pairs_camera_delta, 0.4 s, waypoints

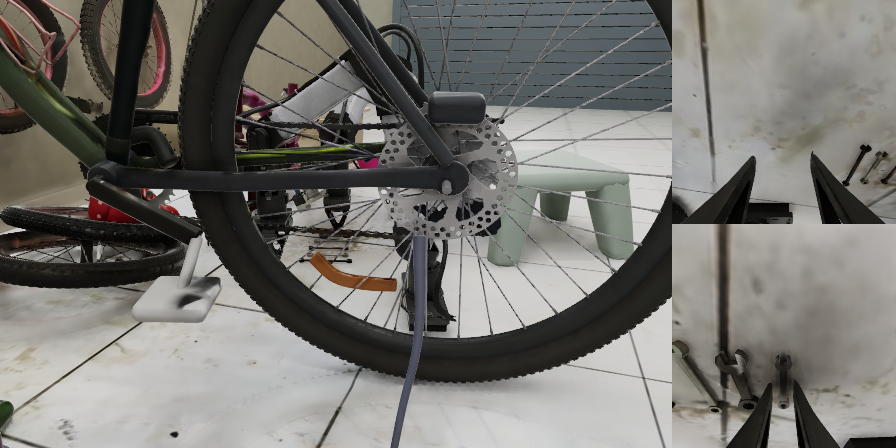R 5 8 1421, 1 94 34, 7 -34 94, 19. L -120 67 1088, 2 95 31, 5 -31 95, 55. Camera 470, 0 -95 -32

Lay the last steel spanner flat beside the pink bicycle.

R: position x=-4 y=-43 z=-23 rotation rx=-2.2 ry=-1.2 rz=+0.4 grip=+7 | L: grip=+1
